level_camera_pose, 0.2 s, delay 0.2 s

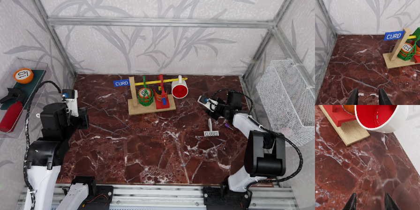R 255 815 557, -50 59 63, 46 -44 77, 39. L -289 611 398, 1 49 87, 100 0 -1, 28. Camera 945, 1 82 57, 100 -1 0
R564704389450559563546456577039 L428653349501549587600500499028

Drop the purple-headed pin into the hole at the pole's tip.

R576708383472584546551473581038
